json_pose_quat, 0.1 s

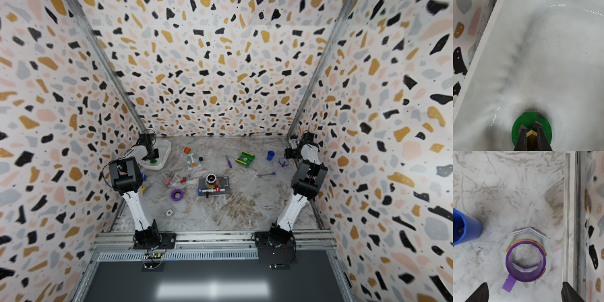R 470 -490 114, 48 2 -88, 3 -100 0, 65. L 505 457 61, 41 28 -87, 29 -94 -17, 10. Camera -138 -48 898, 64 -2 -77, -1 -100 1
{"right": {"position": [0.470, -0.490, 0.114], "rotation": [0.006, -0.968, -0.015, -0.249], "gripper": 0.065}, "left": {"position": [0.505, 0.457, 0.061], "rotation": [0.118, -0.958, -0.123, -0.231], "gripper": 0.010}}

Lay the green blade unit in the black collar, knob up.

{"right": {"rotation": [0.005, -0.968, -0.016, -0.250]}, "left": {"position": [0.497, 0.435, 0.126], "rotation": [0.105, -0.958, -0.101, -0.246], "gripper": 0.000}}
